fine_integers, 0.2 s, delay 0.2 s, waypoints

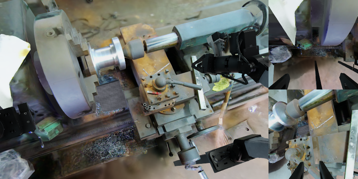R 349 -258 295, 56 35 -75, -12 -87 -49, 28. L 276 358 437, 47 -1 -88, 2 -100 2, 92. Camera 67 93 893, 39 -12 -91, -30 -95 0
34898,-25803,29520,-25561,3556,-7529,2832,27648,35791,43674,30357,335,7650,9200

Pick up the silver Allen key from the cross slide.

42175,-26010,28520,-26936,-9695,-9435,2762,27644,35787,43677,30356,333,7650,9200
